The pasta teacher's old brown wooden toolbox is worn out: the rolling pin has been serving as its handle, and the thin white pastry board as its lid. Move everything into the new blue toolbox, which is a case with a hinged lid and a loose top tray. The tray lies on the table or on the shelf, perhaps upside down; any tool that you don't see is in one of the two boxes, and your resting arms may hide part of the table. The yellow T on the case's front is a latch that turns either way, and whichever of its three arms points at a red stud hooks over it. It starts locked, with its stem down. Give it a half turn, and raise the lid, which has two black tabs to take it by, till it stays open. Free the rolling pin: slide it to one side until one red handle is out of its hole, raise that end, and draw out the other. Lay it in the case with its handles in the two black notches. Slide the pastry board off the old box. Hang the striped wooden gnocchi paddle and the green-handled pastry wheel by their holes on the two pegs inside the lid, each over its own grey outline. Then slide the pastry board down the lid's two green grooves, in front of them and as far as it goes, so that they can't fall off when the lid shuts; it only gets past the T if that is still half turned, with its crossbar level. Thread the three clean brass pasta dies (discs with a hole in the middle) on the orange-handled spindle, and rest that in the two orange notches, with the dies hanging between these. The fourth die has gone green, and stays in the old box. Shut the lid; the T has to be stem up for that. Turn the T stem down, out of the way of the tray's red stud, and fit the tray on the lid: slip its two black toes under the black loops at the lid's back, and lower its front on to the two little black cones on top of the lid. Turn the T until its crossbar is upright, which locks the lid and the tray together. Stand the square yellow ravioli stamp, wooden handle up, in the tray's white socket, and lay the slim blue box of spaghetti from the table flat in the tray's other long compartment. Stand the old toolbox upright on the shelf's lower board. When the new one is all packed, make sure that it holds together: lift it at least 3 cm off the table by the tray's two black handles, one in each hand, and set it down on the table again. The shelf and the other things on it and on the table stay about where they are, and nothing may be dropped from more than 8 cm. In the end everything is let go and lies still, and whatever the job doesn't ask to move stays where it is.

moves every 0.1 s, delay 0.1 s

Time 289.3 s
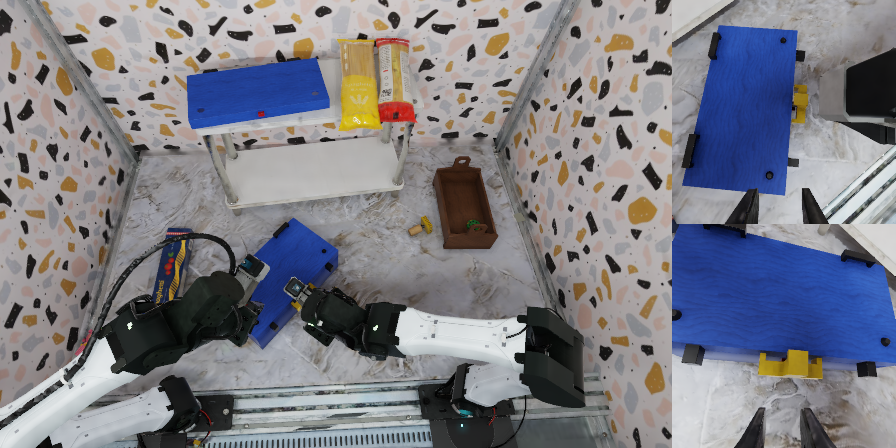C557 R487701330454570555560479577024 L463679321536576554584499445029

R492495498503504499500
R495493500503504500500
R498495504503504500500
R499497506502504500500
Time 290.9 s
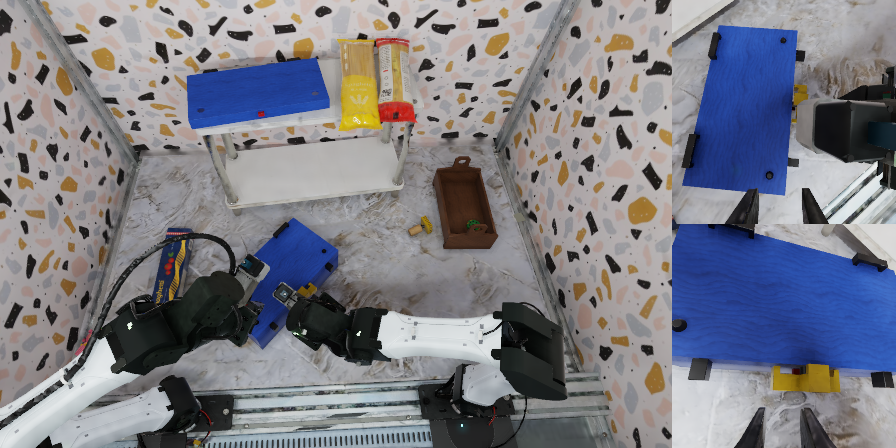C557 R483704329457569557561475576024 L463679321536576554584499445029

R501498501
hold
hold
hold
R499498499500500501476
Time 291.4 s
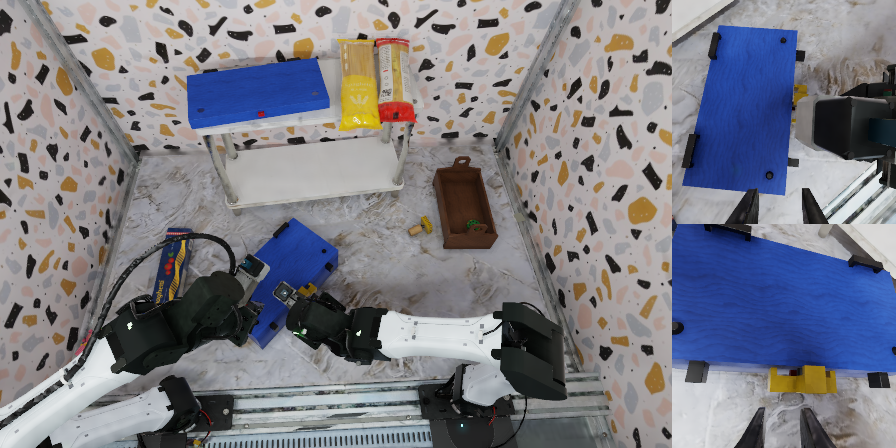C557 R483703330457569558561475575024 L463679321536576554584499445029

R498497499500499501476
R494501504500499501491
R490505508501499502500
R489510512500500501500
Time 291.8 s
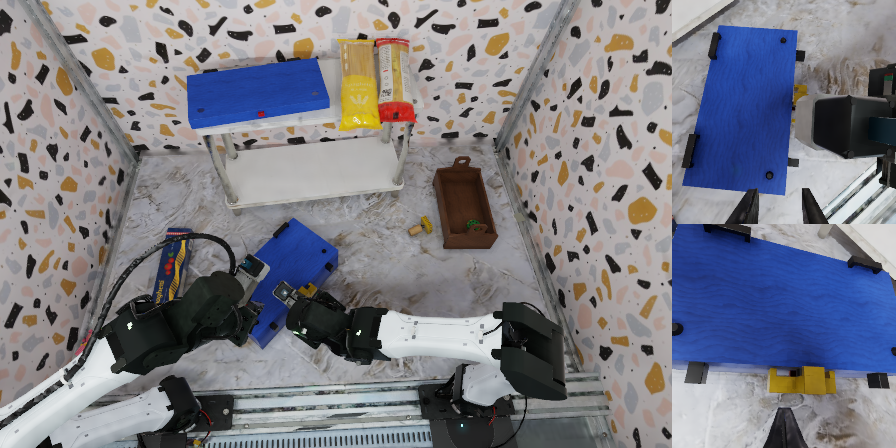C557 R482703331456568559562475575000 L463679321536576554584499445029

R489516512
R492516508
R494511503
R495508500499497500500
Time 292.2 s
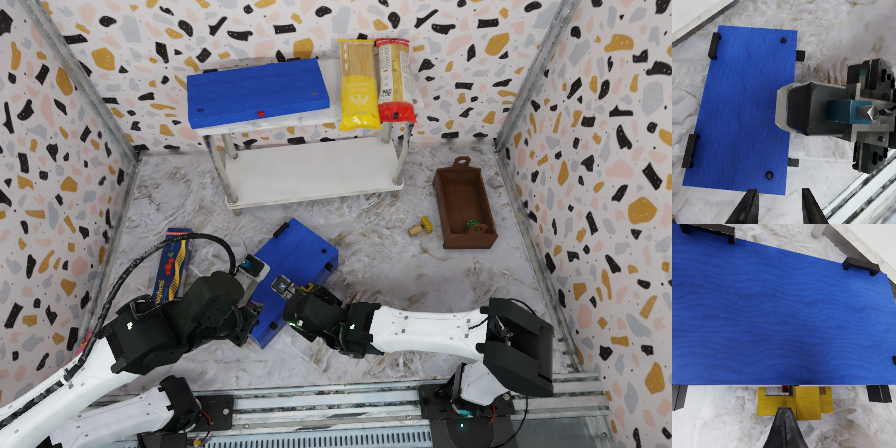C557 R481706335458568560563474573000 L463679321536576554584499445029

R498509499498497499500
R502508502497496499500
R505507505496495499500
R507506507493495503500
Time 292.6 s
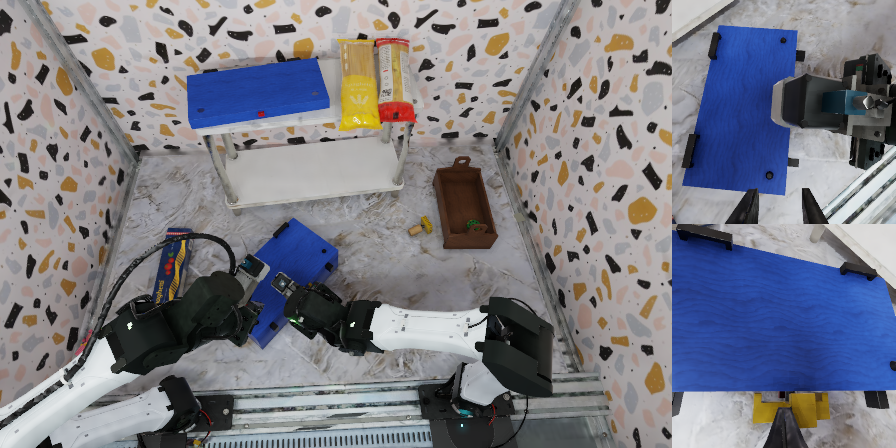C557 R481705336457568560563475573000 L463679321536576554584499445029

R510505508490496506500
R512508508488497510500
R511512506487496511500
R508518503486495512500
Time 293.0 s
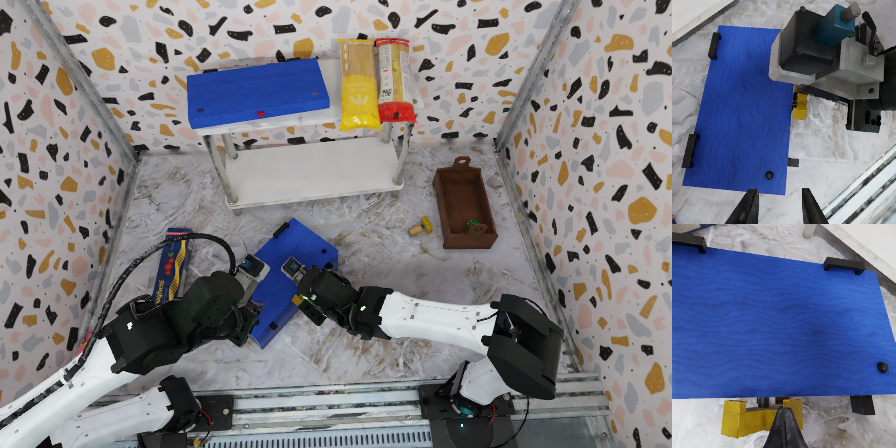C557 R485705343454569555565484574000 L463679321536576554584499445029

R504520499485495513500
R501519495486495511500
R499516491488495510500
R505510487491496506500
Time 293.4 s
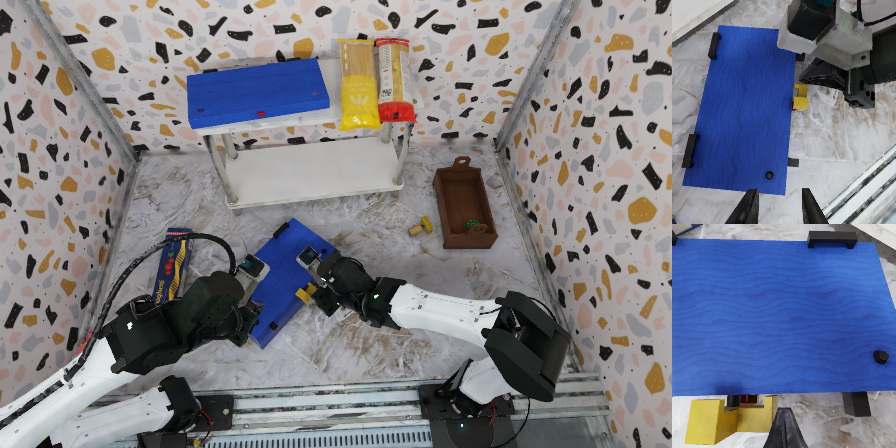C557 R489710346447571547566499575000 L463679321536576554584499445029

R514508485494497503500
R517501482498499499500
R516497480501500496500
R505494476506501490500
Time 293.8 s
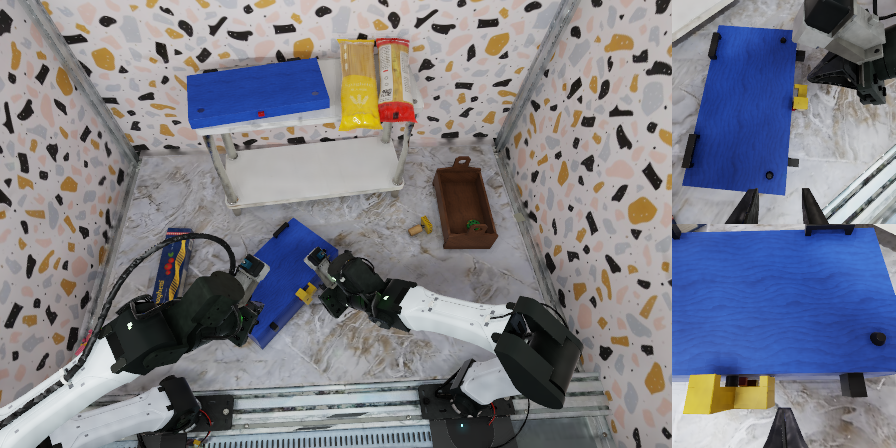C557 R492709345446570546566502575000 L463679321536576554584499445029

R496496472510502484500
R489495471512502483500
R486489477514503484500
R488495487511503488500
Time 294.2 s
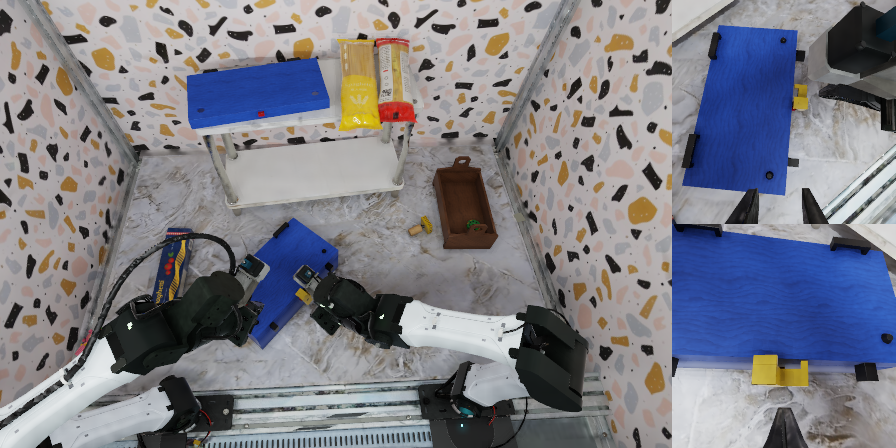C557 R487703334451568554563484576000 L463679321536576554584499445029

R489502492507501491500
R492510503503501494500
R490513510500500497500
R490514512
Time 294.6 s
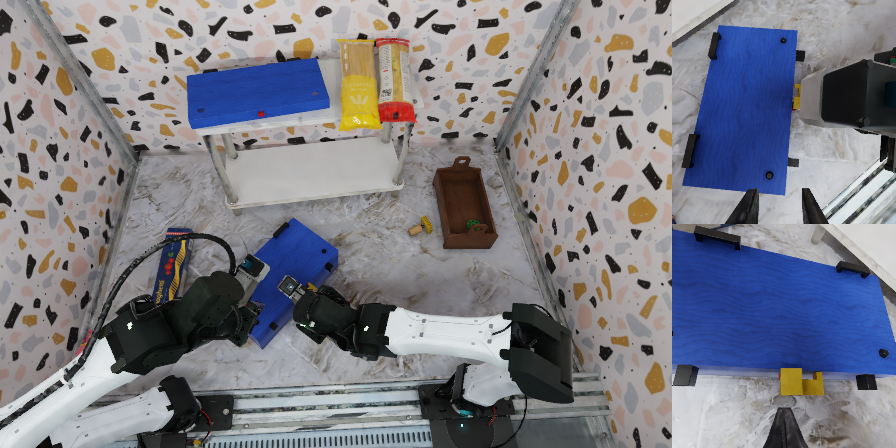C557 R484702333455567559562476575000 L463679321536576554584499445029

R490512513499500499500
R491509507
R492506503
R494508502498496500500
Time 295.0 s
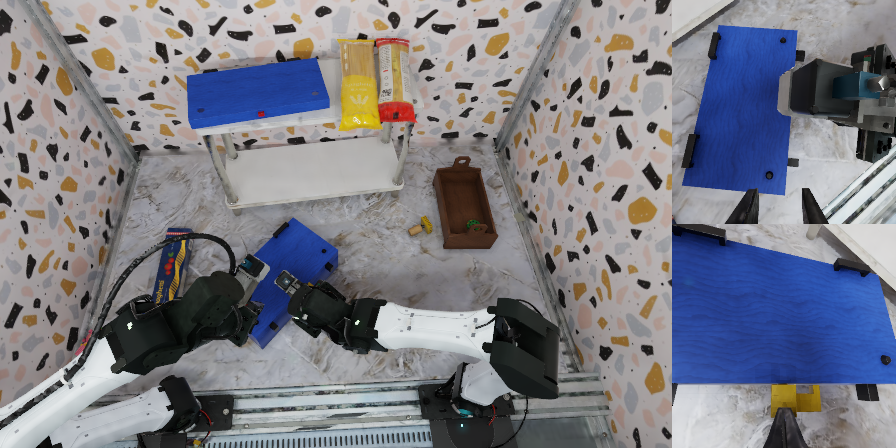C557 R483704336458568560563474573000 L463679321536576554584499445029

R495509503497496501500
R499509507493496505500
R503510511490497508500
R503510510492498507500
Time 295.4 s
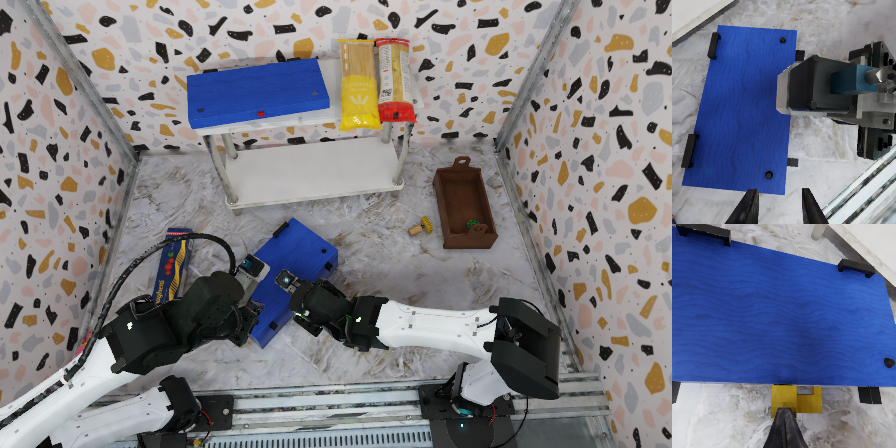C557 R483704339455568557563479575000 L463679321536576554584499445029

R505514503491497506500
R503515495491495504500
R503512496492495505500
R501507496494496505500
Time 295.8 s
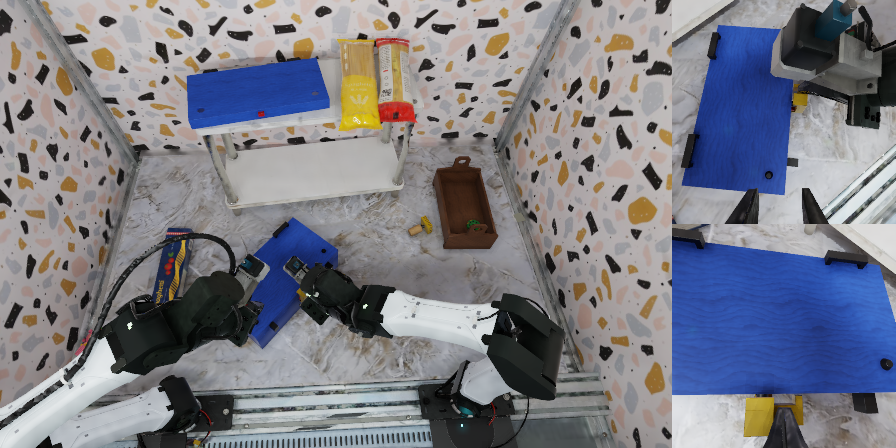C557 R485706343453570553565487575000 L463679321536576554584499445029

R501507496494496505500
R500507495494496505500
R503509497494497504500
R504510496495498504500
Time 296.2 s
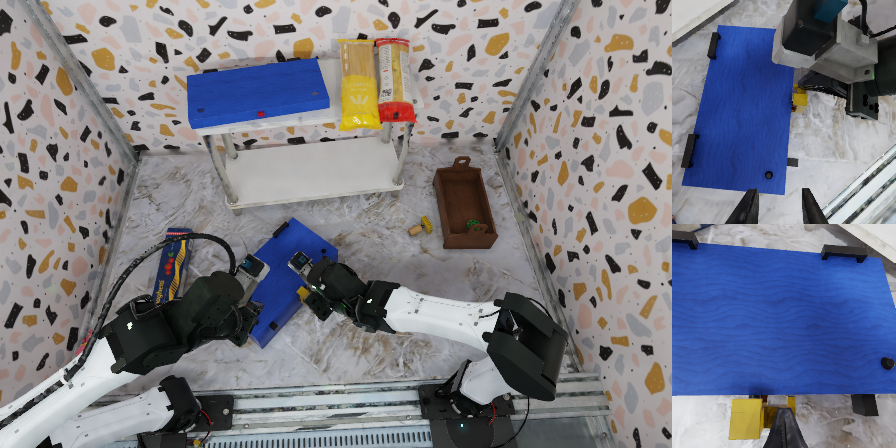C557 R486707344451571551565491575000 L463679321536576554584499445029

R502508495496498503500
R500506493497497503500
R498503493498497502500
R498504493498497502500
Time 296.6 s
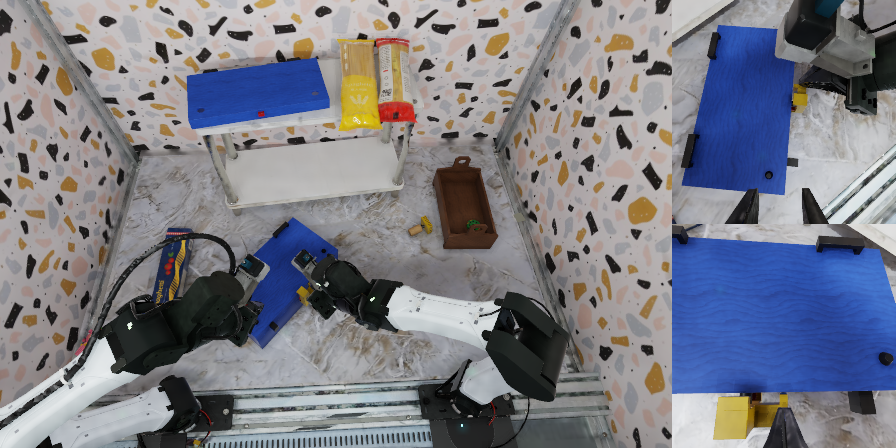C557 R487708345450571550566493575000 L463679321536576554584499445029

R499504494498498502500
R499504494497498502500
R499504494498498501500
R499502496
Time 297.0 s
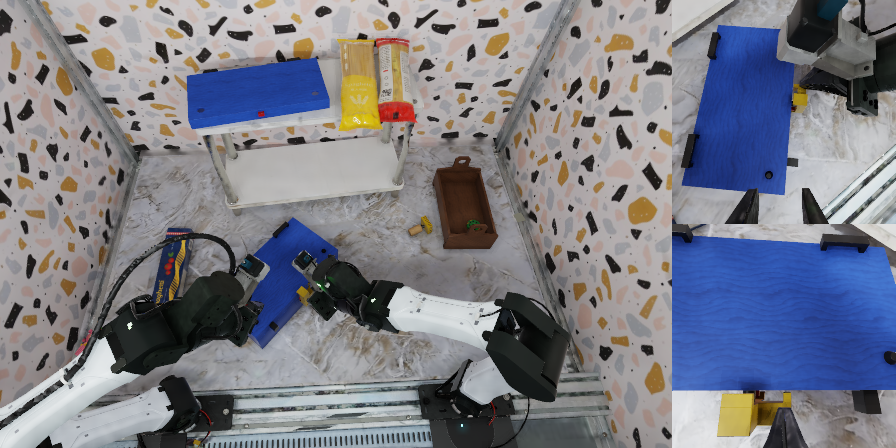C557 R487709344449571548564495576000 L463679321536576554584499445029

R500501498
hold
hold
hold
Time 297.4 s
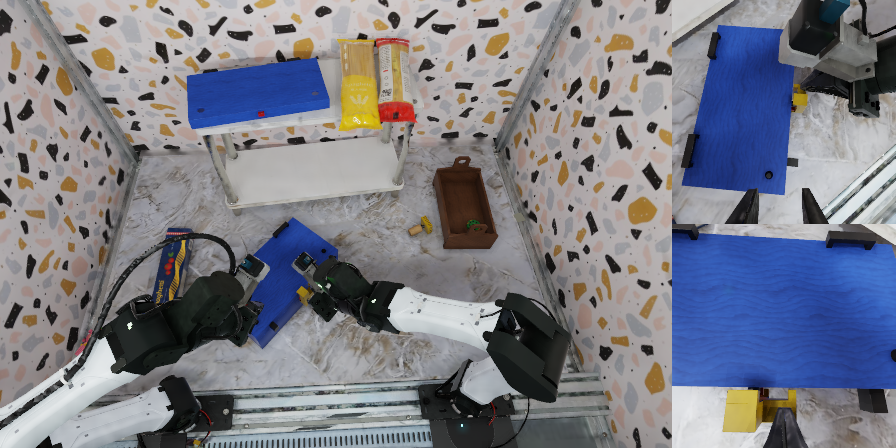C557 R487709343448571547564495577000 L463679321536576554584499445029

hold
R503499497499500499500
R506497495499500498500
R512493491499501497500
R517491487499502496500
R515488483501503494500
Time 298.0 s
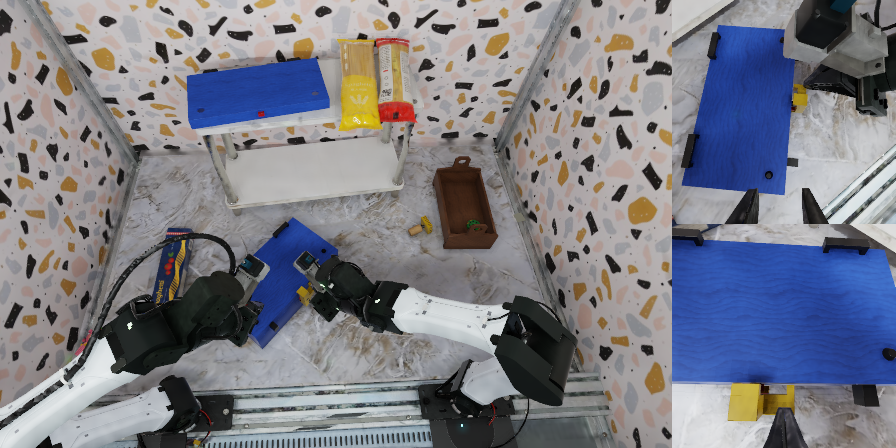C557 R488706342447570548564496577000 L463679321536576554584499445029

R512486478503503492500
R501494478506503490500
R495498483508503490500
R491499491509504491500
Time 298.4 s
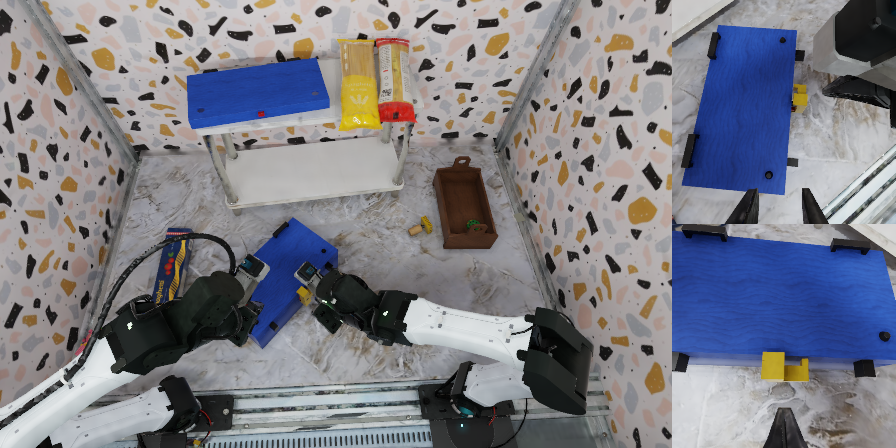C557 R490702334449571549563491578000 L463679321536576554584499445029

R491501496509504492500
R494502500507505493500
R494502502506504494500
R494500504505503495500
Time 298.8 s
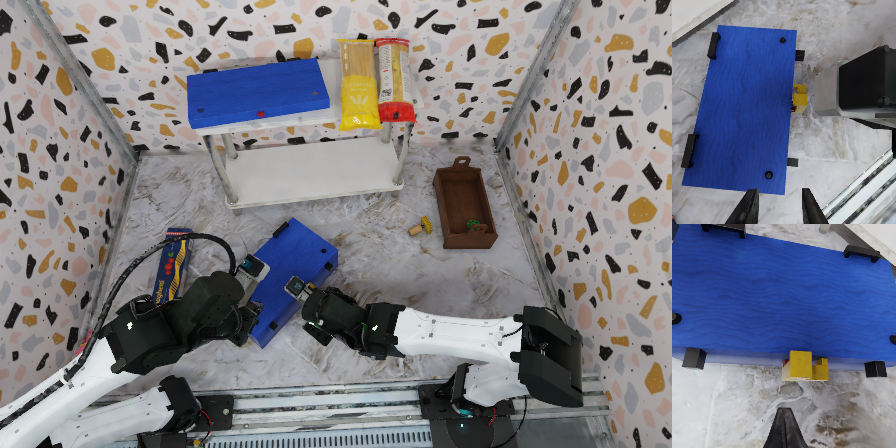C557 R486703330453570554562482576000 L463679321536576554584499445029

R492500503504502496500
R491500502504502496500
R490501501504501496500
R491501502503501496500
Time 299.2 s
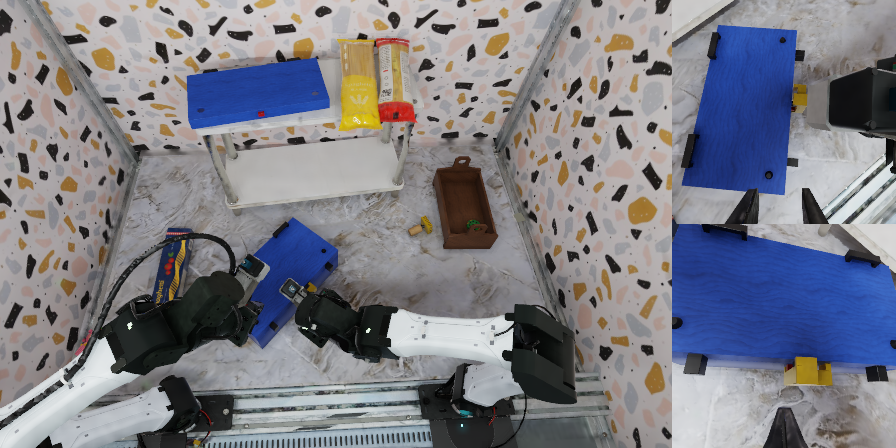C557 R484703330454569556561479576000 L463679321536576554584499445029

R494500503503502497500
R496499503503502497500
R497499503502502497500
R498500503502502497500
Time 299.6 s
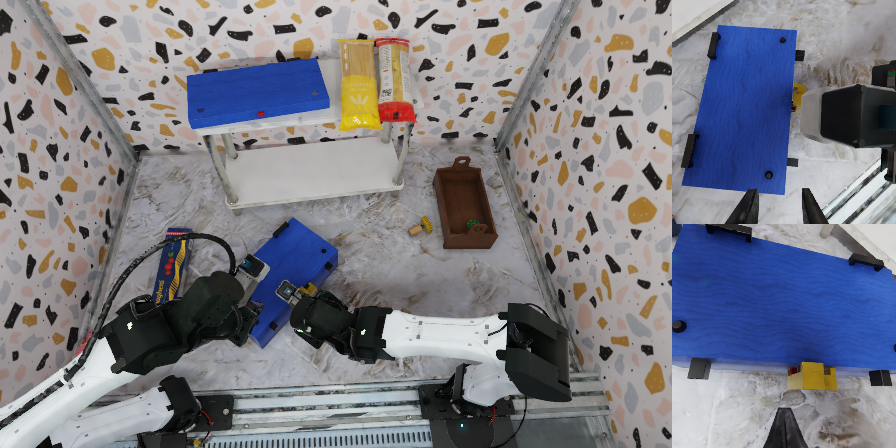C557 R483703330455569557561478576000 L463679321536576554584499445029

R498500503502502497500
R499502503502502497500
R499501502
hold
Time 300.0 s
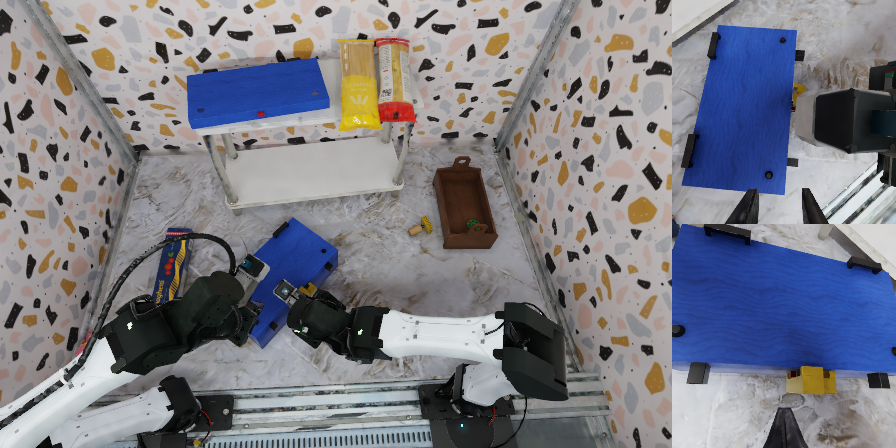C557 R483703330456569558562476575000 L463679321536576554584499445029

hold
hold
hold
hold
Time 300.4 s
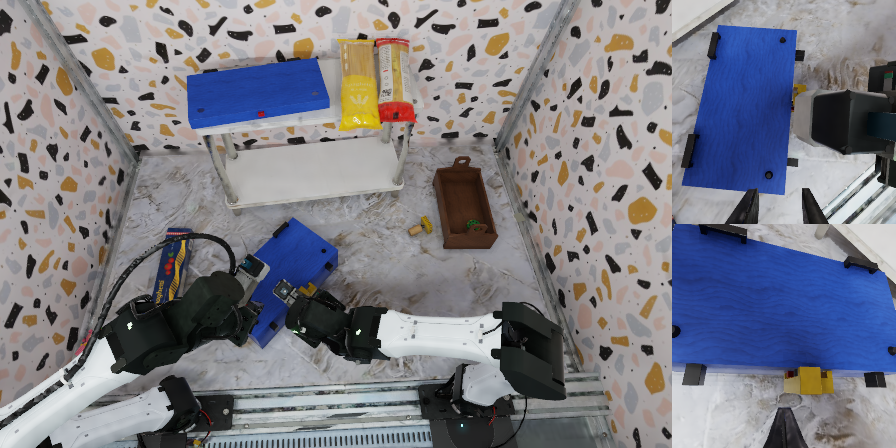C557 R483703331457569559562475574000 L463679321536576554584499445029

hold
R495503503500499501500
R490506508500498502500
R489510511
R488510512500498502500
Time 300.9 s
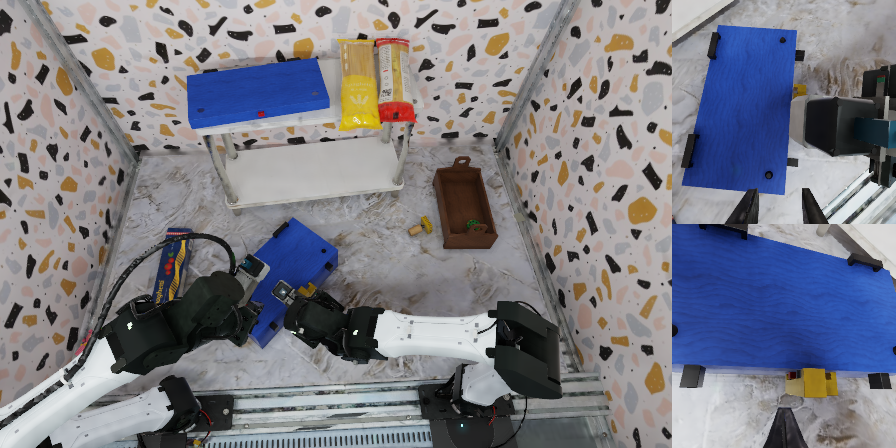C557 R481706331458569559562474574000 L463679321536576554584499445029

R492507510
R494505507500498501500
R496501504
R498500503
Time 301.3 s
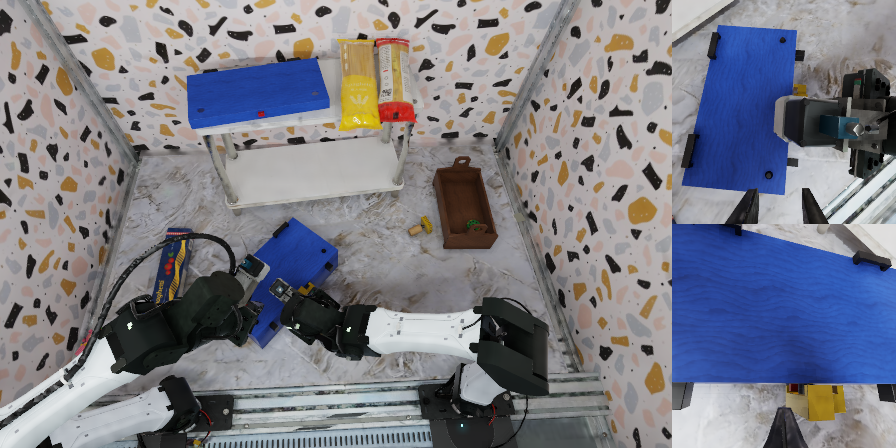C557 R480708333458569559562474574000 L463679321536576554584499445029

R501498506499497501500
R504497509499496501500
R507496512497496504500
R507494512495495506500
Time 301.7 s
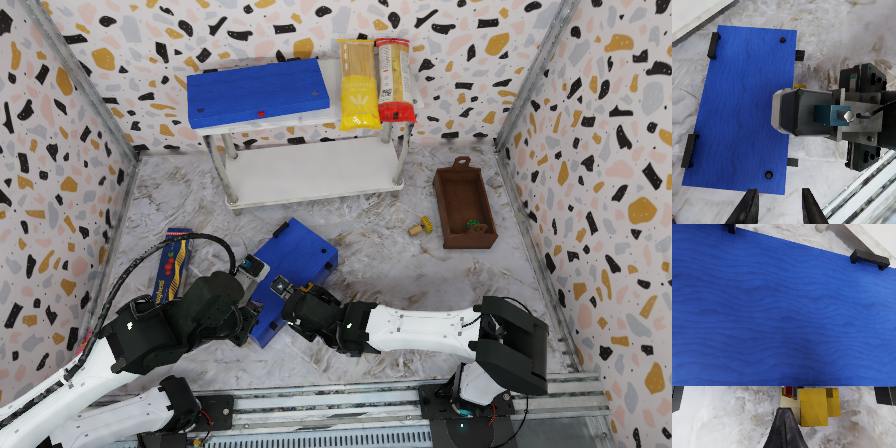C557 R481708335459570559562475574000 L463679321536576554584499445029

R509495511492495510500
R511498511491496511500
R508500506492496509500
R505502502493496508500
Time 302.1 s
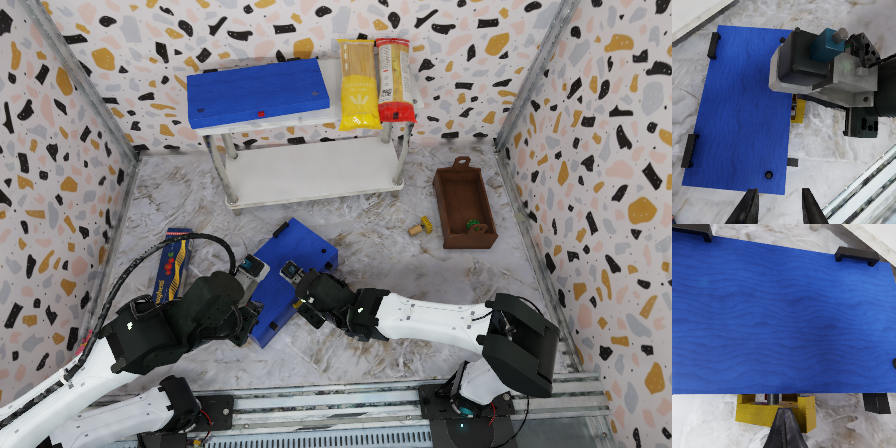C557 R484707341454571553564485575000 L463679321536576554584499445029

R504502500495496507500
R505503500495497506500
R506503501496497506500
R505503501496497506500
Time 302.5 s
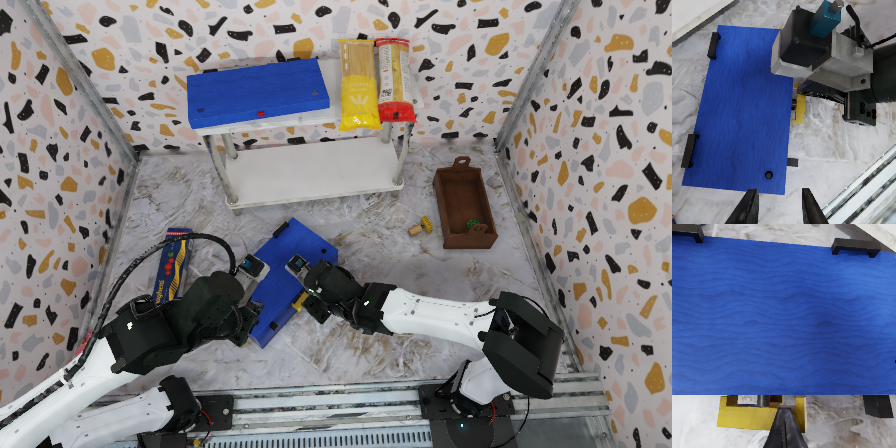C557 R485709342450571549564492576000 L463679321536576554584499445029

R506504501496498505500
R506503500497498504500
R505502499498498503500
R504501498498498503500
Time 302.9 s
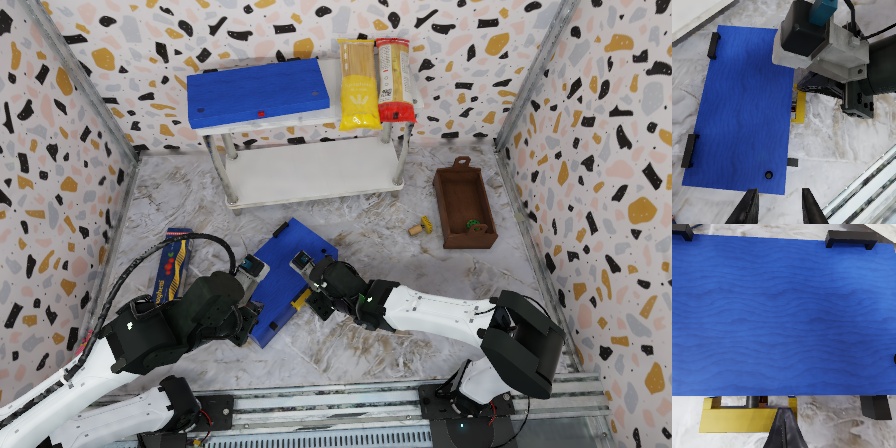C557 R486710344449572548565496576000 L463679321536576554584499445029

R503500497499498502500
R503500497
R503500497
R503500497
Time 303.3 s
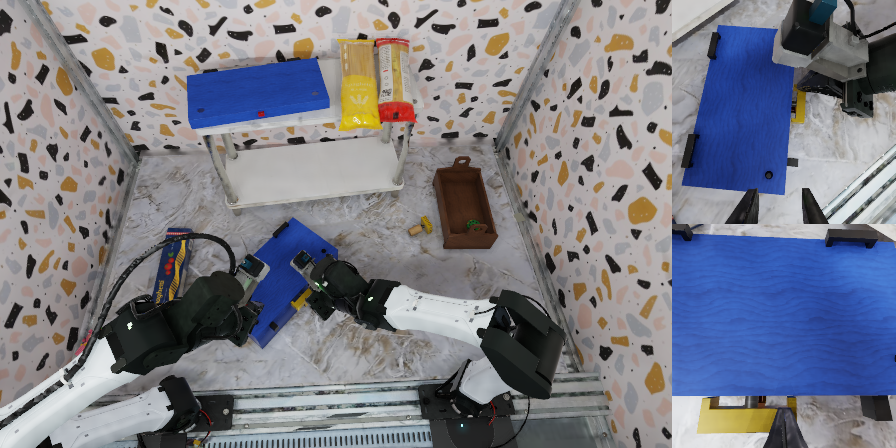C557 R486710344449572547565496576000 L463679321536576554584499445029

R503500497
R502500498
hold
hold
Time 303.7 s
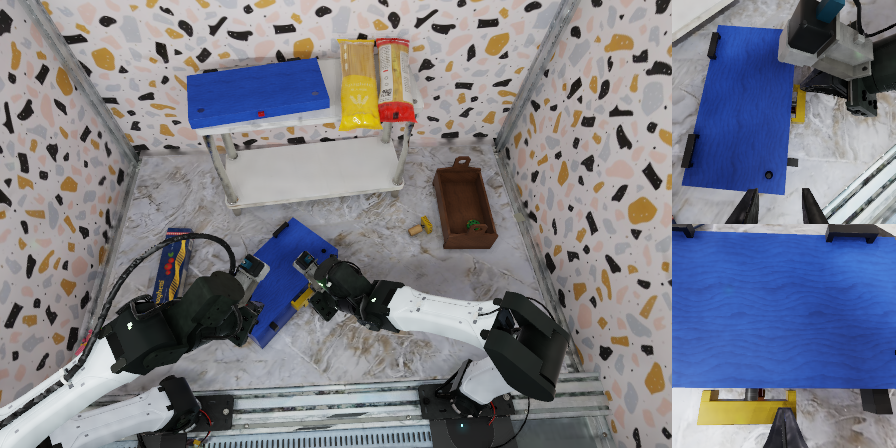C557 R487710343447571546564498577000 L463679321536576554584499445029

hold
hold
R504497497499500499500
R509496493498501497500
R515490488499500496500
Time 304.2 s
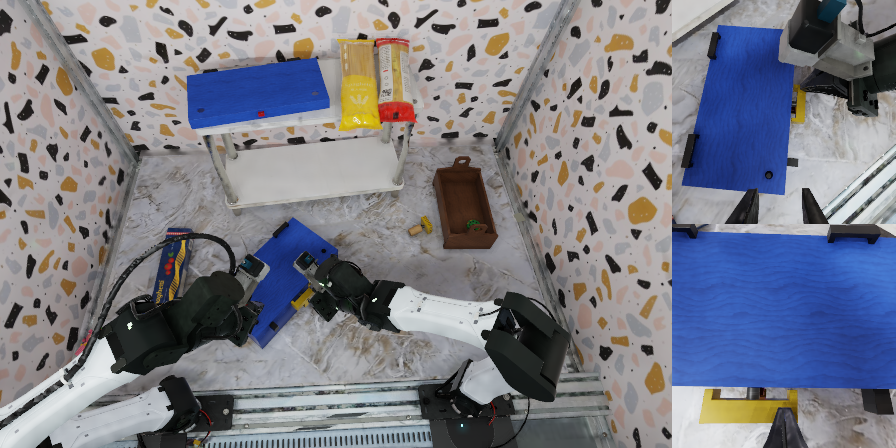C557 R487710343447571546564498577000 L463679321536576554584499445029

R519486485500499495500
R516476494506495492500
R512472504512491488500
R505467517517489485500
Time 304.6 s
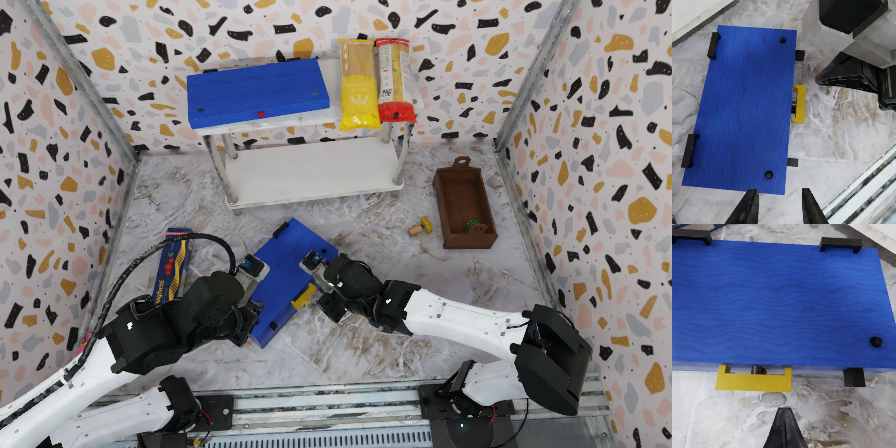C557 R492703340447571546561495579000 L463679321536576554584499445029

R499460527521488485500
R498456534523489485500
R497459535524490484500
R496464535524491482500
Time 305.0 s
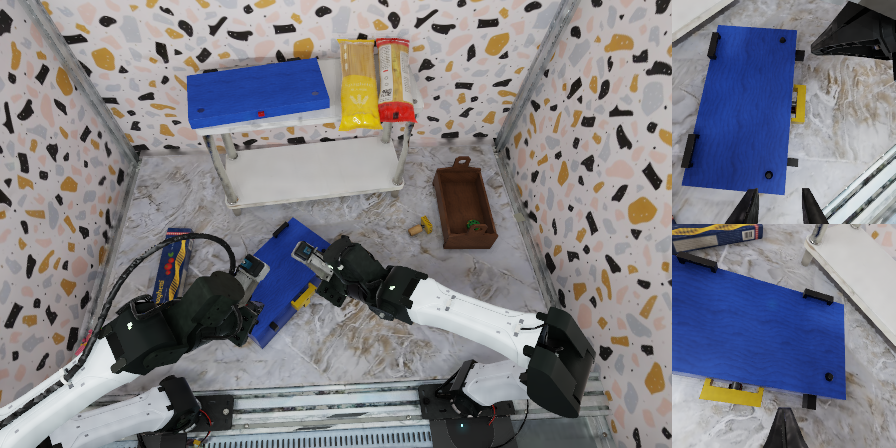C557 R490689347446565553550474583000 L463679321536576554584499445029

R496467534523491482500
R495465535524493482500
R495462536524494483500
R494461536525495483500
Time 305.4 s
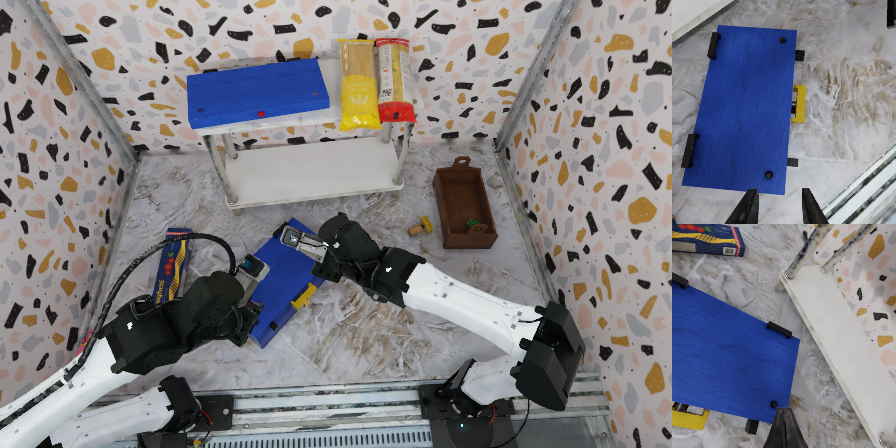C557 R487677357448557563537449577000 L463679321536576554584499445029

R493461536525496484500
R492461536526497484500
R490459537527498485500
R489457537527500486500
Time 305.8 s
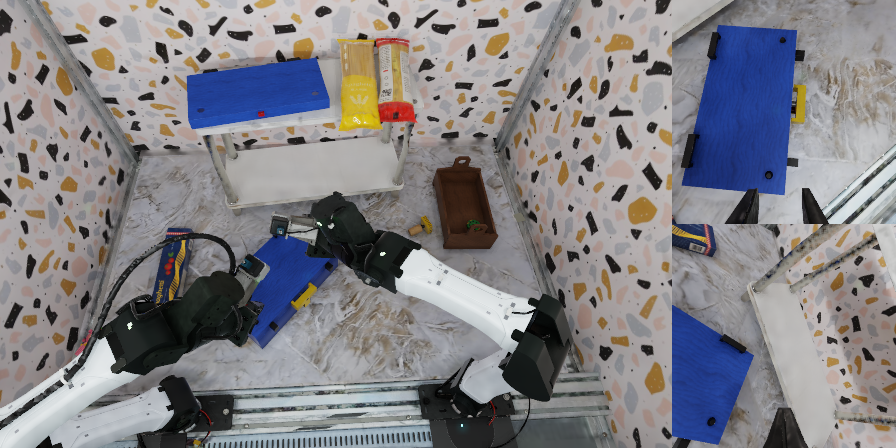C557 R485666366450547572524427564000 L463679321536576554584499445029

R489455537528501487500
R488454536528503488500
R488455535528504488500
R486455534528506489500
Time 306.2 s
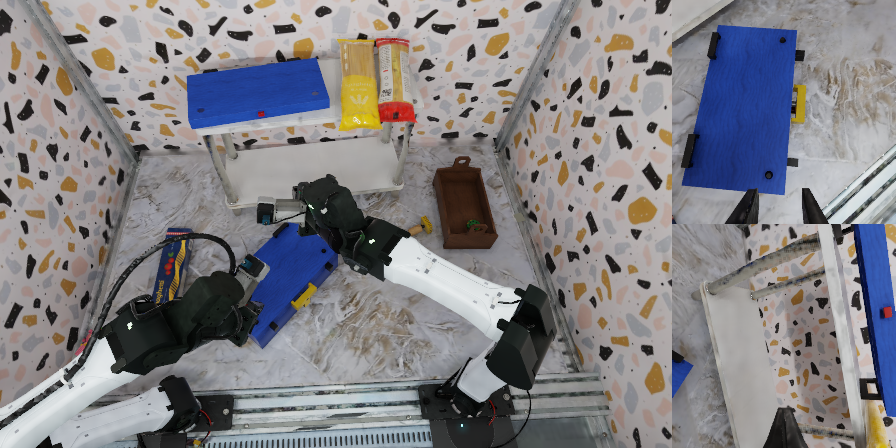C557 R480652376453530583512409540000 L463679321536576554584499445029

R486455533528507489500
R484457531528508490500
R483458529527509490500
R483466526522508493500
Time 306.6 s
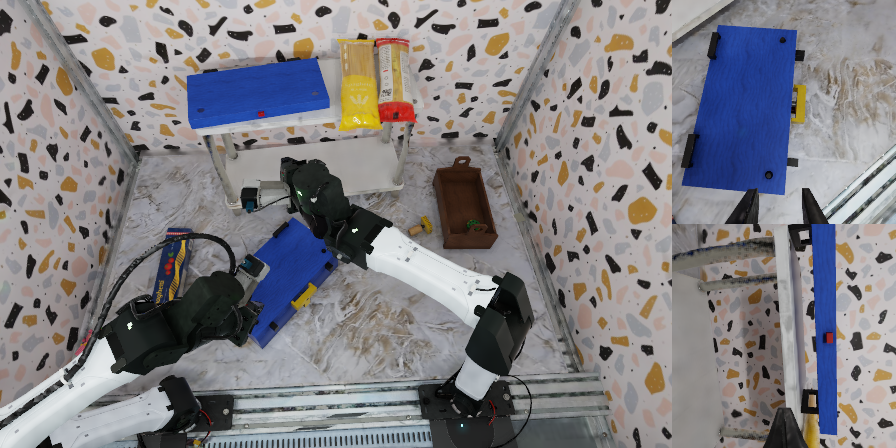C557 R475643384457514589505402518000 L463679321536576554584499445029

R485473523516507495500
R488481517512506497500
R489485514509505499500
R493491510506504500500
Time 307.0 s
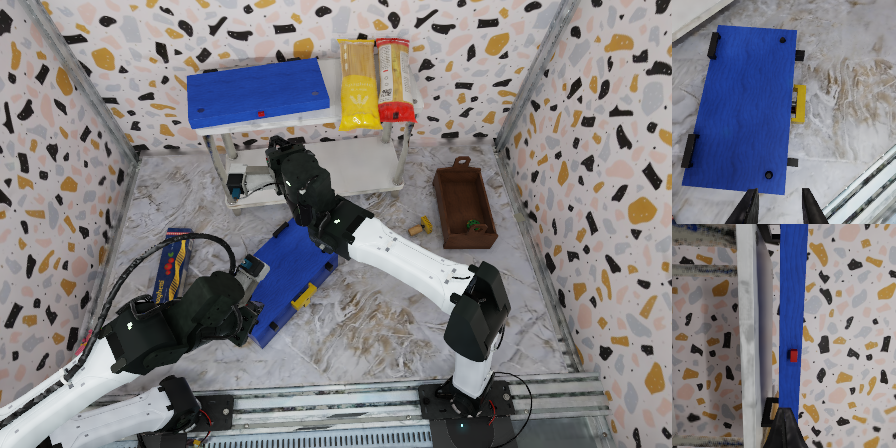C557 R471636390462502592499400502000 L463679321536576554584499445029

R493495510503503501500
R494498510501503501500
R493499511501502502500
R492503512
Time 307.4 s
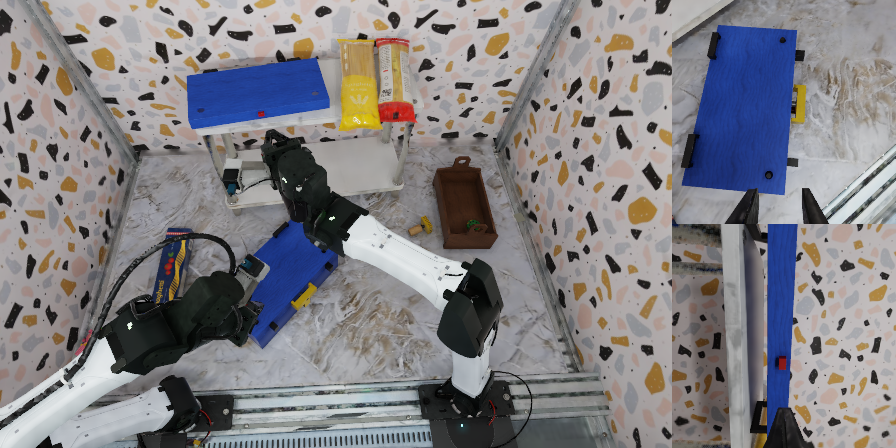C557 R469634392462499593499400498000 L463679321536576554584499445029

R492506513
R494505512499502501500
R496503509
R497502506
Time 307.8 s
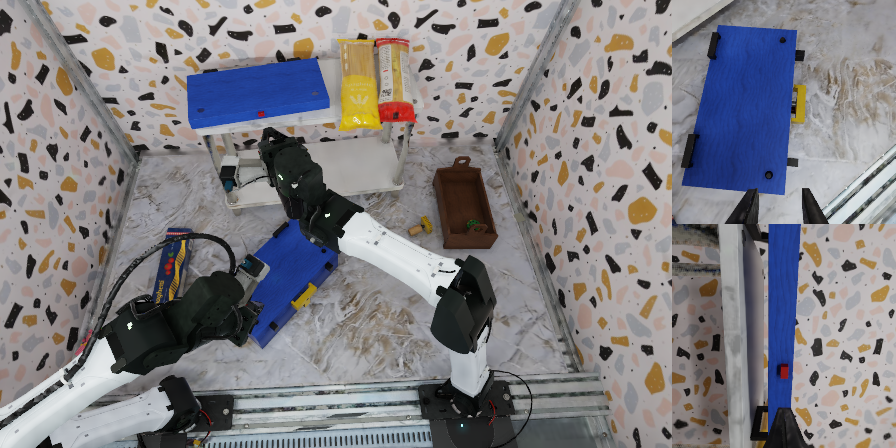C557 R468634394463499593499400498000 L463679321536576554584499445029

R497502506
R497503506
R497504505
R499505503
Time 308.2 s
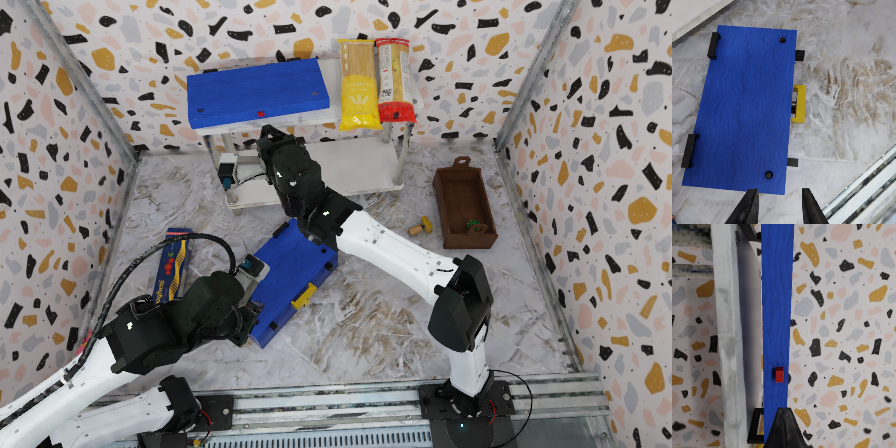C557 R467634394463498593500400498000 L463679321536576554584499445029

R500504502
hold
hold
hold
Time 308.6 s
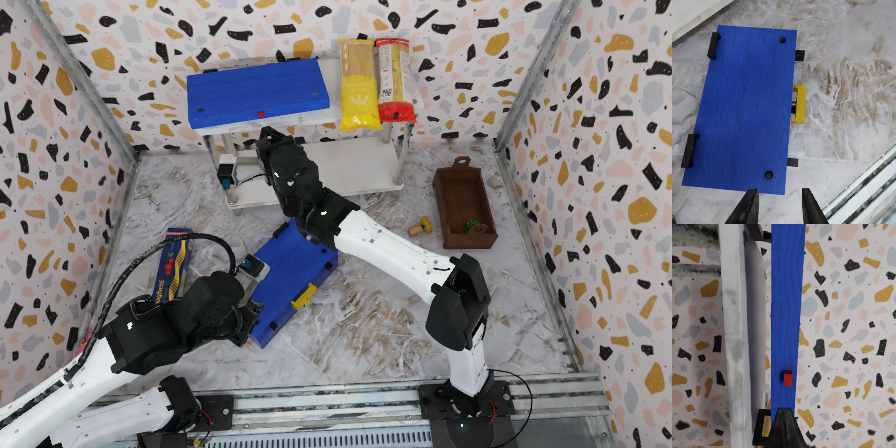C557 R467635395464499593500400499000 L463679321536576554584499445029

hold
hold
hold
R498501506500500500540
R496502511499500499540
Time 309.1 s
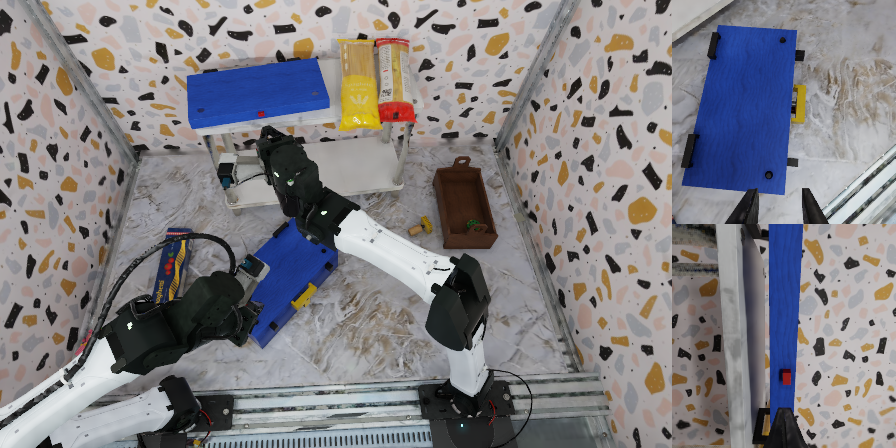C557 R467635395464499593500400499007 L463679321536576554584499445029

R495502518499500499536
R495504520499499499511
R494505519499499499506
R492505517
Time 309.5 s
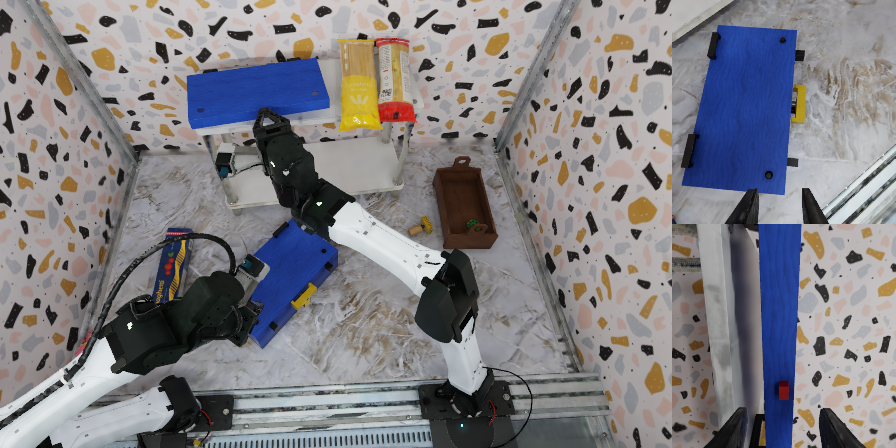C557 R466635402467499594501400499049 L463679321536576554584499445029

R491503512499497499500
R491502509499497499500
R493502507499497499500
R494502507
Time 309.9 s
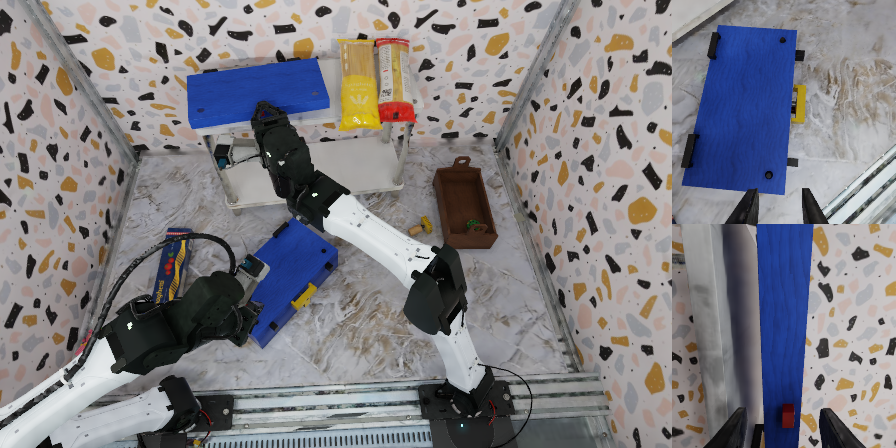C557 R464635406467499595501400499049 L463679321536576554584499445029

R494503507499497499500
R493503507
R493502508
R494503504
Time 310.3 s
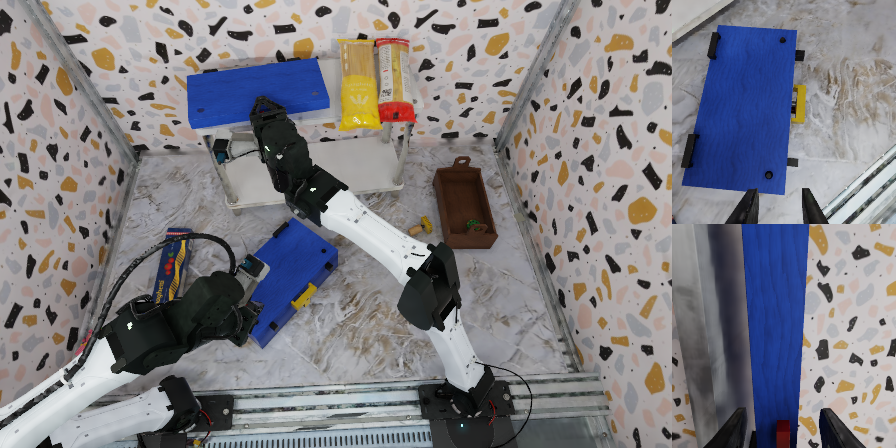C557 R464634408467499595501400499049 L463679321536576554584499445029

R495504502
R496505500
R495504499
R496503499
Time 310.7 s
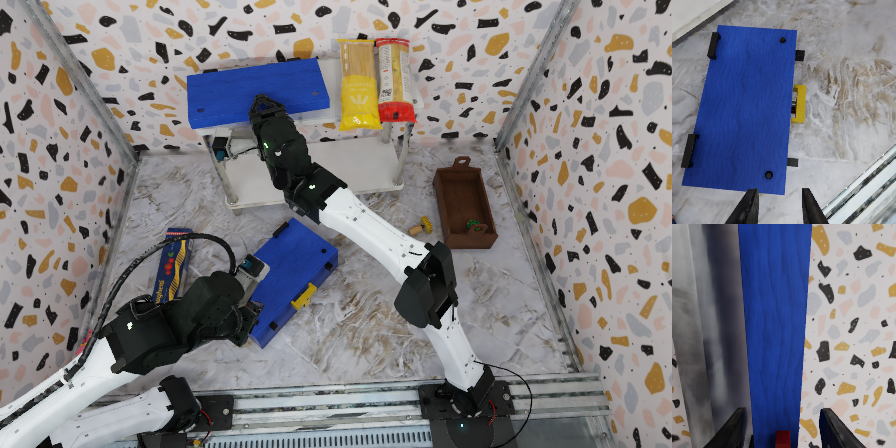C557 R463634409467499594501400499049 L463679321536576554584499445029

R496503499
R496503500
R497502500
R498502500
